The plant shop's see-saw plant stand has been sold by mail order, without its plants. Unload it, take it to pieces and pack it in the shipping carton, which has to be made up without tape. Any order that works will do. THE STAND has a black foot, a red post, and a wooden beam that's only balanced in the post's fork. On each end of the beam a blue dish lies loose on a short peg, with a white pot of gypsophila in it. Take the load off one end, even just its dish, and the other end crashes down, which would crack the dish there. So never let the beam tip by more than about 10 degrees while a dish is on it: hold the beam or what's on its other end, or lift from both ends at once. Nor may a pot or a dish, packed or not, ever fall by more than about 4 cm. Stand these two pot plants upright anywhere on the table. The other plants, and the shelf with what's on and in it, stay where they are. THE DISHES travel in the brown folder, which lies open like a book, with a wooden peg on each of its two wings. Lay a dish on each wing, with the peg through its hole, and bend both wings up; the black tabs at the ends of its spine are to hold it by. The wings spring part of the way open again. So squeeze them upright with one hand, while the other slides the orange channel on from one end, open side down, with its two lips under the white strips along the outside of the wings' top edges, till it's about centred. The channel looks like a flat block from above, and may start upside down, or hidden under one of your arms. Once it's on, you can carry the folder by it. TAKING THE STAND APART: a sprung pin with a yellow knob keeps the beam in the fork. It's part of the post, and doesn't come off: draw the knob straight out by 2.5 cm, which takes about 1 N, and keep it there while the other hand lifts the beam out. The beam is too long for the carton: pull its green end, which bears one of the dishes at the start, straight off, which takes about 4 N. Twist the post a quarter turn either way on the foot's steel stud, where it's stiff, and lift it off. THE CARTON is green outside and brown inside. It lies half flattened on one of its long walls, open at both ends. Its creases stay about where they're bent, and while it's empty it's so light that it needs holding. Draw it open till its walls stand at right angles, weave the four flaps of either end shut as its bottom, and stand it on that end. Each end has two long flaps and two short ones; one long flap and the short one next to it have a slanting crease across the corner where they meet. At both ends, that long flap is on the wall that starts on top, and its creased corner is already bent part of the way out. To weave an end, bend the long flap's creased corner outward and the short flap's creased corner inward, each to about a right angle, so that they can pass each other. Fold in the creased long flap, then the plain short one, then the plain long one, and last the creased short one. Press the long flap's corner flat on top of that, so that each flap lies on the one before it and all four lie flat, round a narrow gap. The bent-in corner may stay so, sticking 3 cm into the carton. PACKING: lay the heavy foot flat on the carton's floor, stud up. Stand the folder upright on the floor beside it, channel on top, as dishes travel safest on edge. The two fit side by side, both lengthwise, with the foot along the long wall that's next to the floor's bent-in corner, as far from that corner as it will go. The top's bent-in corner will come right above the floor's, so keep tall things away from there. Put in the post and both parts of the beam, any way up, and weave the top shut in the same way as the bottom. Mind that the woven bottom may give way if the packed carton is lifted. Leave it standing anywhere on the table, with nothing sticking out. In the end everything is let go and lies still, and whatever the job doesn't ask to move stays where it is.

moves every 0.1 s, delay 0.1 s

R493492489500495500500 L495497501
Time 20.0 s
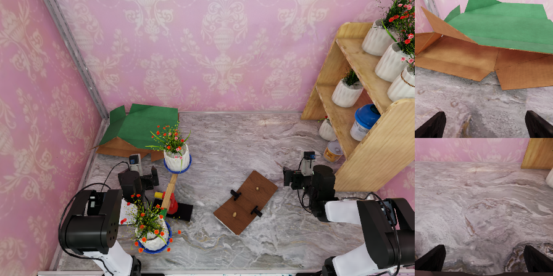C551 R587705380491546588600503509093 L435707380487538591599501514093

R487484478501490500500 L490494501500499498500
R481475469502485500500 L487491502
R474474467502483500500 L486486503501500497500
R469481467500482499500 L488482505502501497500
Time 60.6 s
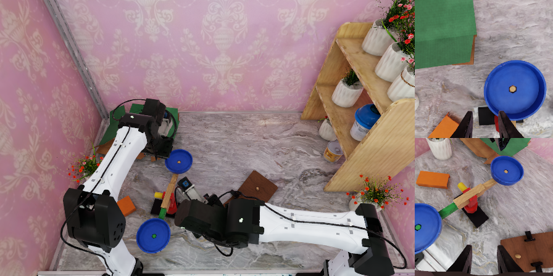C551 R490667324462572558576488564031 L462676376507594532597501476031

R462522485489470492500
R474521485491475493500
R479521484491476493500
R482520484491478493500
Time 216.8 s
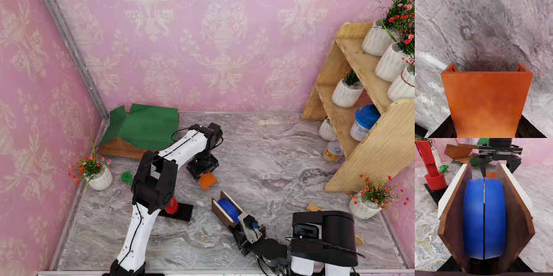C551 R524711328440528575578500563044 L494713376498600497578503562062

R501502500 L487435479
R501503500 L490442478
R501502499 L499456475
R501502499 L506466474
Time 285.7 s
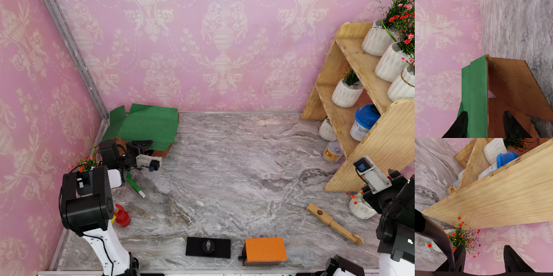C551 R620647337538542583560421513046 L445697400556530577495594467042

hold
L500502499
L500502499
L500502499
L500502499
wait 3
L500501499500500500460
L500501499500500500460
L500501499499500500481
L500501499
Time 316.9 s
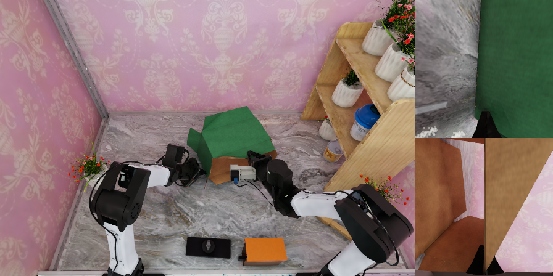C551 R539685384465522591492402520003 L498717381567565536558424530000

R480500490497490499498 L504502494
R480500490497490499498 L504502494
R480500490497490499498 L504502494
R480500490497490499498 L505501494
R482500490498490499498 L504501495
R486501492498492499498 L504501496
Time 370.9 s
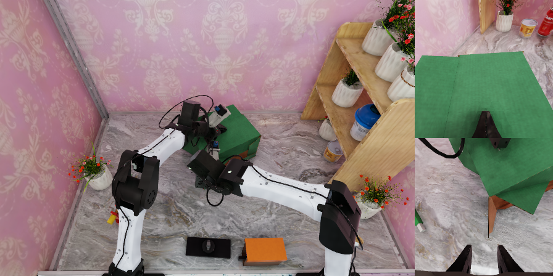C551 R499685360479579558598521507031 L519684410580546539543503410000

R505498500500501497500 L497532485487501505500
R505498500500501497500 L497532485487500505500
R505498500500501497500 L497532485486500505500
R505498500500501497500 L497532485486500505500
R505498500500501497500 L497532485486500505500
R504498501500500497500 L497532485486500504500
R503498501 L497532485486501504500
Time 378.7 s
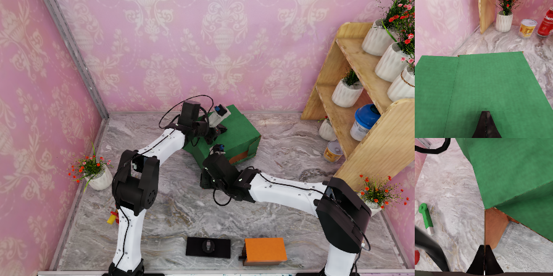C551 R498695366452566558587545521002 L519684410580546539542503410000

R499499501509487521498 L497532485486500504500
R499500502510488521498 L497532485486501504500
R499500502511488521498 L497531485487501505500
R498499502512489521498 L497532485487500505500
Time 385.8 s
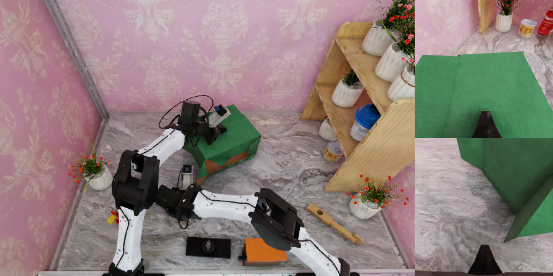C551 R484710363504563578600500495000 L519684410580546539542503409000

L497532485486500505500
L497532485487500505500
L497532485487500505500
R500500511 L497532485486500505500
R500499522 L497532485487500505500
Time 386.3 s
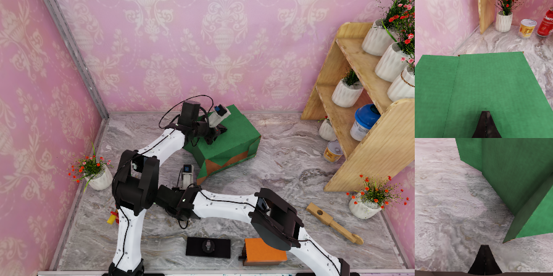C551 R484710363504562578600499495000 L519684410580546539542503409000

R500498530 L497532485487500505500
R500498533 L497532485486500505500
R501499521500499499500 L497532485486500505500
R502500507 L497531485487500505500
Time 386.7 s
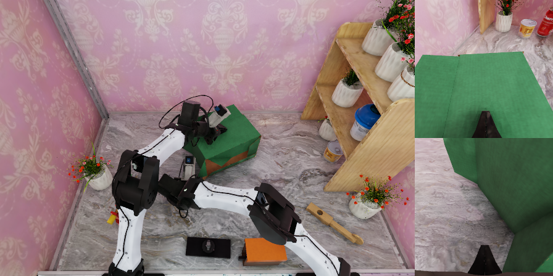C551 R486709373508561579600499491000 L519684410580546539542503409000

R509501492499496500500 L497532485486500505500
R515502482499494500500 L497532485487500505500
R521494480499493501500 L497531485487500505500
R518479483501492506500 L497531485487500505500
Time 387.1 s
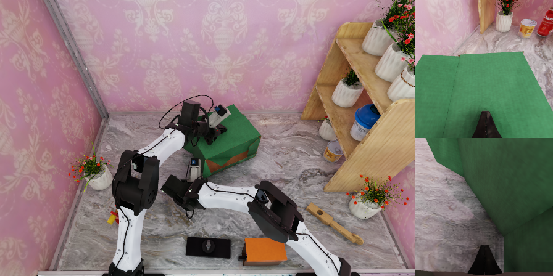C551 R495716371512562577599491492000 L519684410580546539542503409000

R516474488502491508500 L497531485486500505500
R516475491503490508500 L497532485487500505500
R517478498505489508500 L495532487487499505500
R518480505507488508500 L495531487487499505500
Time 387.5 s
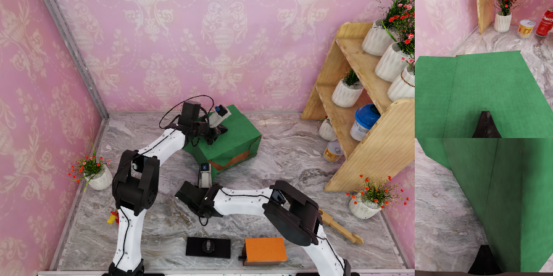C551 R503714366505562578600492499000 L520684409580546538542503409000

R516480516511487508500 L495532487487500505500
R513478523515486509500 L495532487487500505500
R503475530519485510500 L495532486487500505500
R496471534521484511500 L495531487487499505500
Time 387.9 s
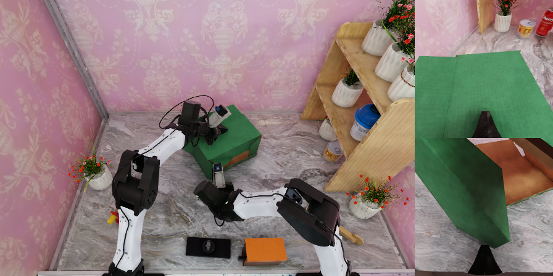C551 R512715370499557582600493507000 L520684409580546538542503409000

R484465538521485513500 L495532487487499505500
R477462540520486514500 L495532487487499505500
R476466529516489512500 L495531487487499505500
R478473516512491510500 L495532487487500505500
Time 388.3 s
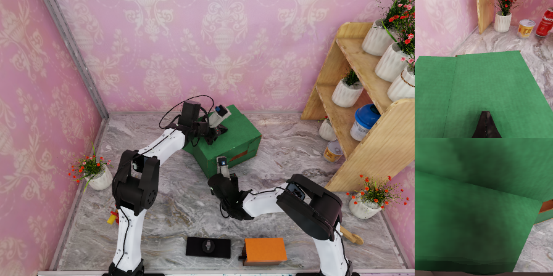C551 R513712380488545589599497515000 L520684409580546538542503409000

R480473508509492508500 L495532487487500505500
R482474507507493509500 L496532486487500505500
R483476505507494509500 L496532486487500505500
R484476505506495509500 L496531486487500505500
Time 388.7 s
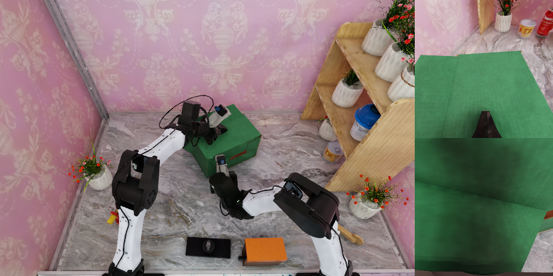C551 R512712381485542590598496518000 L520684410580546538542503409000

R491478491505495508500 L496532486487500505500
R498479478504495507500 L496532486487500505500
R501480476504496506500 L496531486487500505500
R503472470503495505500 L496532486487500505500
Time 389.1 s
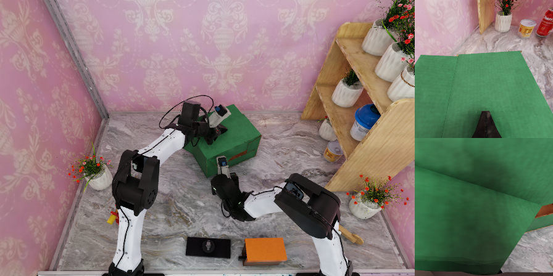C551 R515713377485543589598494519000 L520684410580546538542503409000

R502463468503494505500 L496532486487500505500
R503463471502495505500 L496532486487500505500
R503450472499491502500 L496531486487500505500
R504441473495486499500 L496531486487500505500
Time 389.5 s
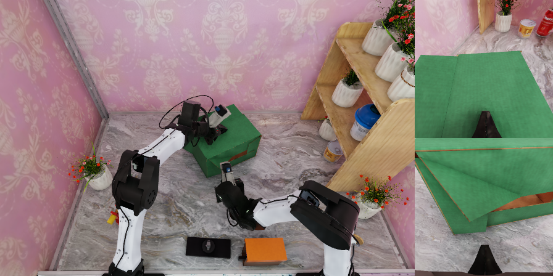C551 R516706370481542589597495523000 L520684410580546538542503409000

R504436483491480496500 L496531486487500505500
R501437495488475495500 L496532486487500505500
R496458510487473493500 L496532486487500505500
R494479513487473493500 L496532486487500505500
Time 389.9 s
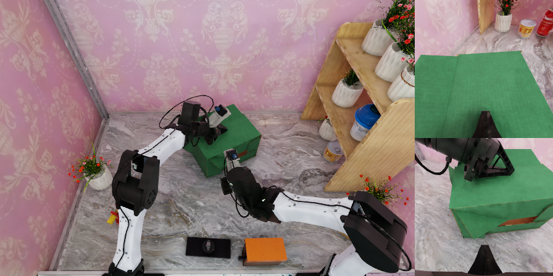C551 R519681371470547583593497536000 L520684410580546538542503409000

R490495506488473493500 L496531486487500505500
R487501497490478495500 L496532486487500505500
R484506495493480498500 L496532486487500505500
R485509496494482500500 L496531486487500505500
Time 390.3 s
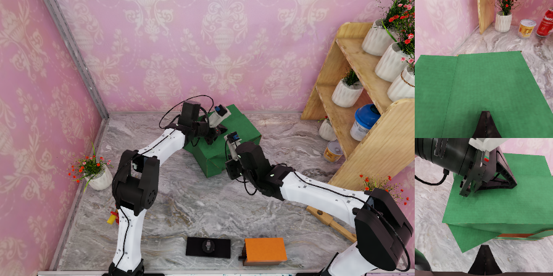C551 R520680376463557573588495548000 L520684410580546538542503409000

R487508498496483502500 L496532486487500505500
R488503501498485503500 L496532486487500505500
R487497501499486504500 L496532486487500505500
R485495500500487504500 L496532486487500505500
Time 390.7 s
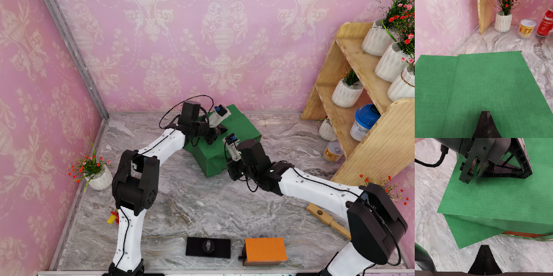C551 R520686376458563566583496556000 L520684410580546538542503409000

R485494501500487504500 L496532486487500505500
R487495501500488504500 L496531486487500505500
R488494500501489504500 L496532486487500505500
R488492498502491505500 L496532486487500505500
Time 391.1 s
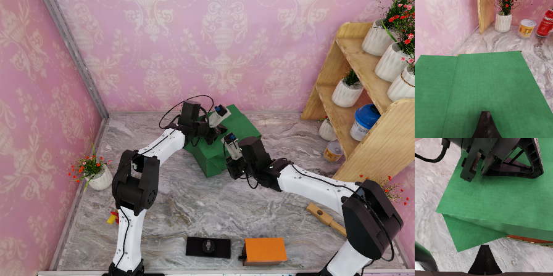C551 R519688378454564561579498561000 L520684410580546538542503409000

R488489497502492505500 L496532486487500505500
R488489497502493505500 L496532486487500505500
R489489497503494505500 L496532486487500505500
R489488498503494504500 L496532486487500505500
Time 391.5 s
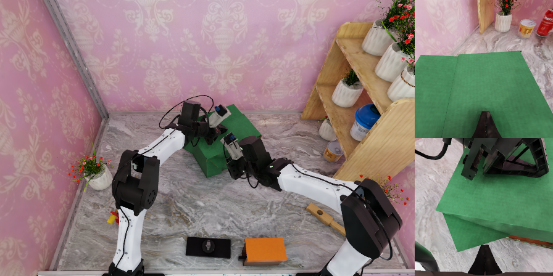C551 R519689378453565560578499563000 L520684410580546538542503409000

R490488498503494504500 L496532486487500505500
R490489498503494504500 L496532486487500505500
R490489498503494504500 L496532486487500505500
R490488498503494505500 L496531486487500505500
R489488498502494505500 L496532486487500505500
R489488498503494505500 L496531486487500505500
R490488498503494504500 L496532486487500505500
R490488498503495504500 L496532486487500505500
R490488498503495504500 L496531486487500505500
R490489498503495505500 L496532486487500505500
R490488498503495505500 L496531486487500505500
R490488498503495505500 L496531486487500505500
R490488498503495504500 L496532486487500505500
R490489498503495504500 L496532486487500505500
R490489498503495505500 L496532486487500505500
R490488498503495505500 L496531486487500505500
R490488498503495504500 L496532486487500505500
R490489498503495504500 L496532486487500505500
R490489498502495505500 L496531486487500505500
R490488498503495505500 L496531486487500505500
R490489498503495504500 L496531486487500505500
R490489498503495504500 L496531486487500505500
R490489498503495505500 L496532486487500505500
R490488498503495505500 L496531486487500505500
R490488498503495504500 L496532486487500505500
R490489498503495504500 L496532486487500505500
R490488498503495505500 L496532486487500505500
R490489498502495505500 L496532486487500505500
R490488498503495505500 L496531486487500505500
R490489498503495504500 L496532486487500505500
R489488498503495504500 L496532486487500505500
R489487498503495505500 L496532486487500505500
R489488498503495505500 L496532486487500505500
R490489498503495505500 L496532486487500505500
R490488498503495504500 L496532486487500505500
R490489498503495504500 L496531486487500505500
R490489498502495505500 L496532486487500505500
R490489498502495504500 L496532486487500505500
R490488498503495504500 L496532486487500505500
R490488498503495504500 L496532486487500505500
R490488498503495505500 L496532486487500505500
R490488498503495505500 L496532486487500505500
R490489498503495505500 L496532486487500505500
R490488498503495504500 L496531486487500505500
R490488498503495504500 L496532486487500505500
R490489498503495505500 L496532486487500505500
R490489498502495505500 L496532486487500505500
R490488498503495505500 L496532486487500505500
R490489498503495504500 L496531486487500505500
R490489498503495504500 L496531486487500505500
R490488498503495505500 L496532486487500505500
R490489498503495505500 L496532486487500505500
R490488498503495504500 L496531486487500505500
R490488498503495504500 L496531486487500505500
R490489498503495505500 L496531486487500505500
R490489498502495505500 L496532486487500505500
R490488498503495505500 L496532486487500505500
R490489498503495504500 L496532486487500505500
R490488498503495504500 L496532486487500505500
R490488498503495505500 L496532486487500505500
R490489498503495505500 L496532486487500505500
R490488498503495505500 L496532486487500505500
R490488498503495504500 L496532486487500505500
R490488498503495504500 L496531486487500505500
R490489498503495505500 L496532486487500505500
R490488498503495505500 L496532486487500505500
R490488498503495504500 L496532486487500505500
R490488498503495504500 L496532486487500505500
R490489498503495505500 L496532486487500505500
R489488498503495505500 L496531486487500505500
R489487498503495505500 L496532486487500505500
R489488498503495504500 L496531486487500505500
R490489498503495504500 L496531486487500505500
R490488498503495505500 L496532486487500505500
R491488499502495505500 L496532486487500505500
R490488498503495505500 L496531486487500505500
R490488498503495505500 L496532486487500505500
R490489498503495504500 L496532486487500505500
R490488498503495505500 L496532486487500505500
R490488498503495505500 L496531486487500505500
R490489498503495504500 L496532486487500505500
R490488498503495505500 L496532486487500505500
R490488498503495505500 L496532486487500505500
R490489498503495505500 L496531486487500505500
R490489498503495504500 L496532486487500505500
R490488498503495505500 L496531486487500505500
R490488498503495505500 L496532486487500505500
R490489498503495505500 L496532486487500505500
R490489498502495504500 L496532486487500505500
R490488498503495505500 L496532486487500505500
R490488498503495505500 L496532486487500505500
R490488498503495505500 L496532486487500505500
R490488498503495505500 L496532486487500505500
R490488498503495505500 L496532486487500505500
R491489498503495504500 L496532486487500505500
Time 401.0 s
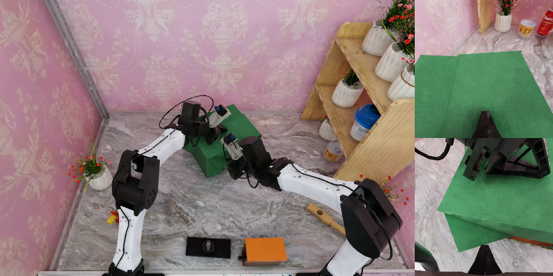C551 R518689378452564559577499564000 L520684410580546538542503409000

R493491498502496503500 L496532486487500505500
R496493499502497502500 L496532486487500505500
R497494499 L496532486487500505500
R497494499 L496532486487500505500
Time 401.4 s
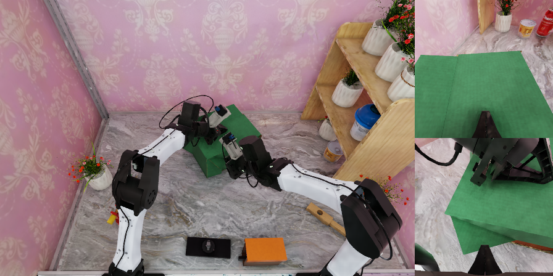C551 R517688377449563559575500566000 L520684410580546538542503409000

R498494499 L496532486487500505500
R498495499 L496531486487500505500
R499495499 L496532486487500505500
R498495499 L496532486487500505500
R498495499 L496531486487500505500
R499495499 L496532486487500505500
R499495499 L496532486487500505500
R498495499 L496532486487500505500
R499495499 L496532486487500505500
R499495499 L496532486487500505500
R499495499 L496532486487500505500
R499495499 L496532486487500505500
R499495499 L496531486487500505500
R499495499 L496532486487500505500
R499495499 L496532486487500505500
R500496499 L496532486487500505500
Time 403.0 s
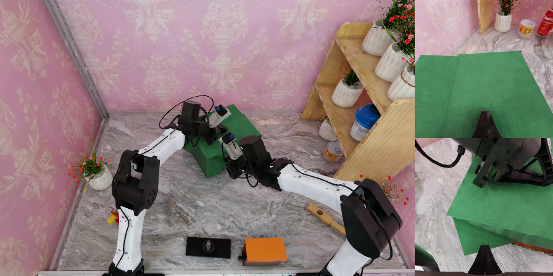C551 R516687377448562558575500567000 L520684410580546538542503409000

R500496499 L496531486487500505500
R497503498 L496532486487500505500
R494510497502500502500 L496532486487500505500
R492519495503501503500 L496532486487500505500
R491528493503503504500 L496531486487500505500
R488529496505505505500 L496531486487500505500
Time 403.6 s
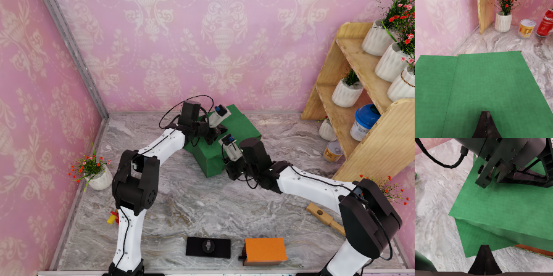C551 R515689377446559560574500567000 L520684410580546538542503409000

R488526502507508506500 L496532486487500505500
R487519510509511508500 L496532486487500505500
R487514514511512509500 L496532486487500505500
R488505519512513511500 L496532486487500505500
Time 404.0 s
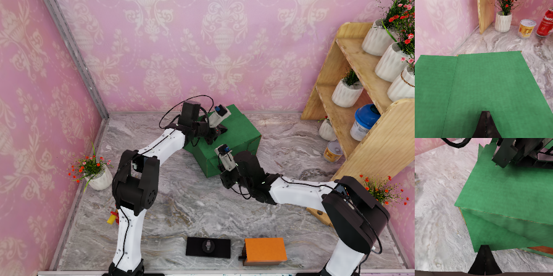C551 R510697376445553565576499565000 L520684410580546538542503409000

R490499521513513511500 L496532486487500505500
R495496516509511509500 L496532486487500505500
R498495511506508507500 L496531486487500505500
R501495508504506505500 L496531485486500505500
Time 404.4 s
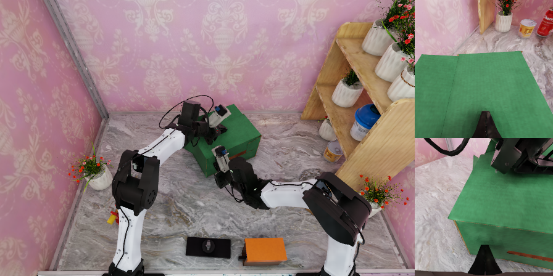C551 R507698379447542574581499558000 L519684410580546539542503409000

R501496507503505504500 L496532485486500505500
R502496507503505504500 L496532485486500505500
R502496507503505504500 L496532485486500505500
R507496498503504503500 L496532485486500505500
R511496489502504502500 L496532485486500505500
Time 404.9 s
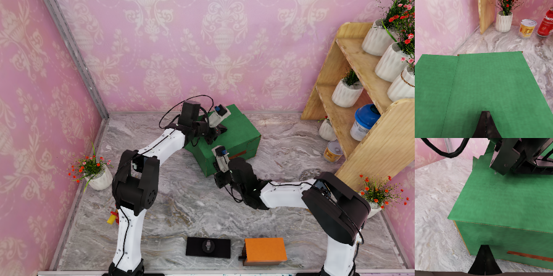C551 R507698380447541574581500558000 L519684410580546539542503409000

R518496477500504502500 L496532485486500505500
R522492467498503501500 L496532485486500505500
R524476471495503506500 L496532485486500505500
R525467477491504509500 L496532485486500505500
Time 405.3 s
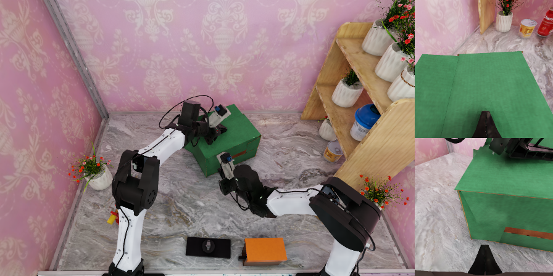C551 R513697371447542574582501558000 L519684410580546539542503409000

R523472484489505509500 L496532485486500505500
R526479487485504509500 L497532485486500505500
R530488490480504508500 L496532485486500505500
R527496492480503506500 L497532485486500505500
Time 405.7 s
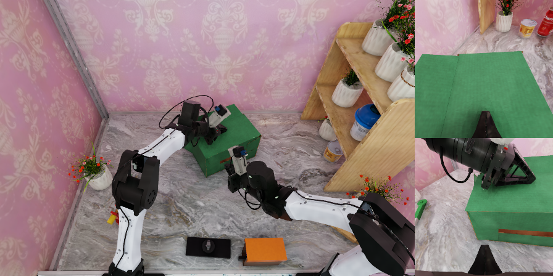C551 R518683368445539574583513555000 L519684410580546539542503409000

R527490496479502509500 L496531485486500505500
R526484500479501512500 L497532485486500505500
R521486501482501510500 L497532485486500505500
R521484504482501512500 L497520487488501504500
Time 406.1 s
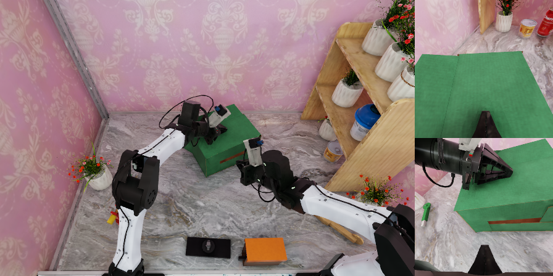C551 R528679370444546569583529547000 L519684410580546539542503409000

R522486506480500513500 L498509490490501503500
R517490504483499511500 L498508490490501503500
R520490510482500512500 L498494494493501501500
R519493512481499513500 L498479497497501499500
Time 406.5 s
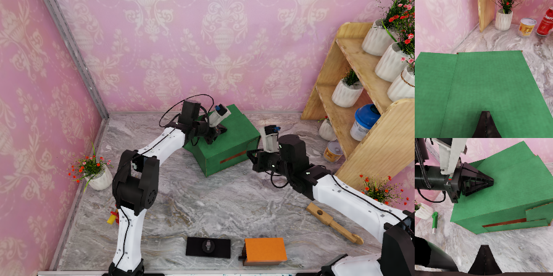C551 R536673375441548565580545540000 L519684409579548537542501409000

R514496510483498511500 L499476498
R517502517481500511500 L496468498499499495500
R516507518478499512500 L494459498499497491500
R512506516481498511500 L495457499500496490500
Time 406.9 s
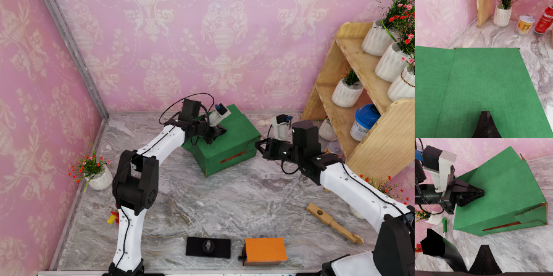C551 R543669382435549558574560531000 L519684408578552535543495410000

R515507520481500512500 L488454495498493487500
R514509521480499514500 L483451492497491484500
R511508520482499512500 L483449492498491485500
R512512523480500513500 L484447494499490483500
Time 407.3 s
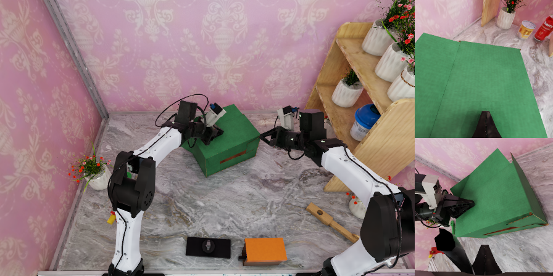C551 R549669391431549553568570522000 L515684406578551536550484415000

R511514524479500514500 L486445494500490482500
R508512522482499513500 L489444494502491482500
R509517524480500513500 L487443494502490482500
R507519525479500514500 L487443495502489481500
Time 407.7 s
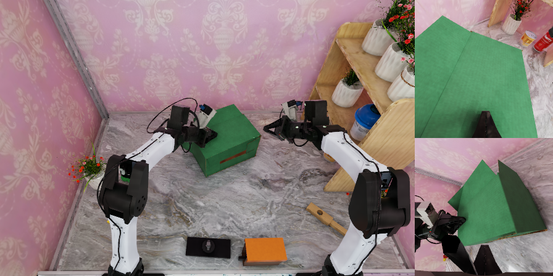C551 R554672402426548547558581509000 L509684403577549540559468426000

R504517522481500513500 L489442496504491482500
R504522523480501513500 L488443496504490481500
R503526524478501514500 L486444497504489481500
R501522523481501513500 L488445496505490483500
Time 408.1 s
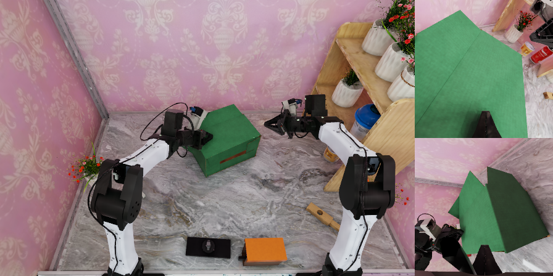C551 R556676412421545541548587497000 L504684400577546545564453439000

R499528522480501514500 L487444498505489482500
R497531521478501515500 L487446497505488482500
R496527520481501513500 L488448498506490483500
R493532520480502513500 L487450499506489483500
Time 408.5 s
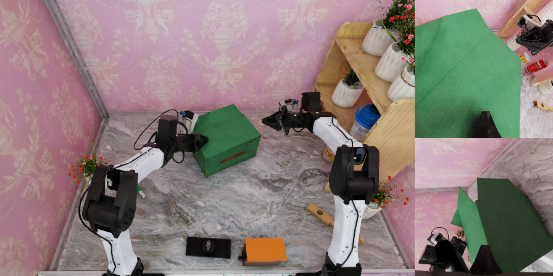C551 R555682421417542537539591485000 L500683397576543549565443450000

R490535519479502514500 L487451499505488483500
R490531518481502513500 L487452498506489484500
R485535518481501513500 L487455498505489484500
R481536516481501514500 L487457499505489484500
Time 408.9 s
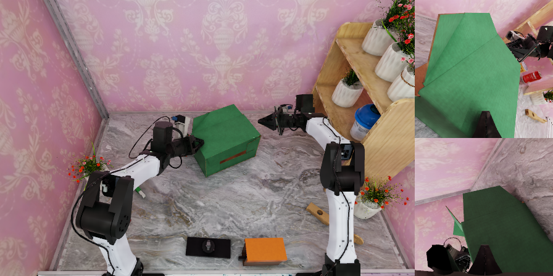C551 R554693428413537533527591468000 L496684394573539556564432465000

R479535516483501514500 L487459499504489485500
R482527508486500510500 L486464498502487483500
R487516503491500507500 L484470496499485482500
R493504500495499504500 L482475496497483481500
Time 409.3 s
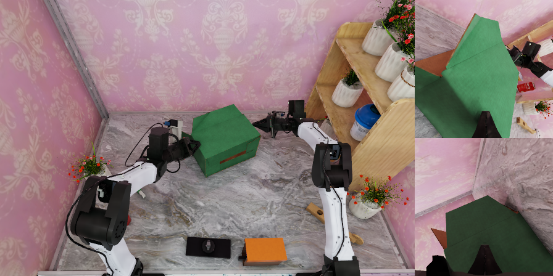C551 R550701432411533530518588457000 L493684393570536561560424476000

R496500500497499503500 L482480496495483480500
R497502499497499502500 L483483498495482480500
R497504499497499502500 L485475502498482479500
R497506498497499501500 L487468506501482479500
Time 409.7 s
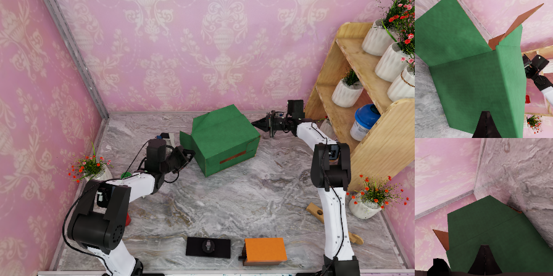C551 R549700433410532530516588456000 L487694388562541567551414506000

R497506498497499501500 L488466508502482479500
R497506498497499501500 L490468510502482478500
R498506498497499501500 L491471510502482478500
R498506498497499501500 L493475512501482478500
